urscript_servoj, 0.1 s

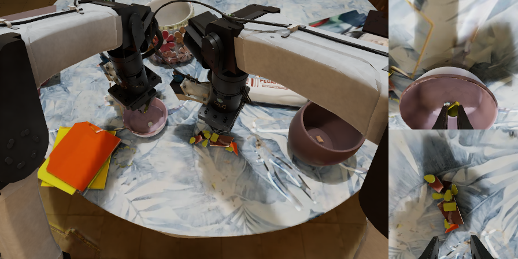R joints 34 115 92 -66 0 -29, 320 -35 82, 2 2 -100, 89 -45 1, 36. L joints -15 120 92 -64 0 -65, 378 150 45, -3 1 -100, 76 -64 -3, 12. Camera 54 6 556, 46 3 -89, 3 -100 -1
servoj([0.5933, 2.0009, 1.6062, -1.1515, -0.0017, -0.5130]) # right
rq_move(155) # right
servoj([-0.2591, 2.1018, 1.6094, -1.1103, 0.0011, -1.1289]) # left
rq_move(222) # left

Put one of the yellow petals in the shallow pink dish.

servoj([0.6051, 2.0503, 1.5883, -1.1098, 0.0089, -0.5721]) # right
rq_move(153) # right
servoj([-0.2480, 2.1041, 1.5885, -1.0790, 0.0009, -1.1898]) # left
rq_move(255) # left
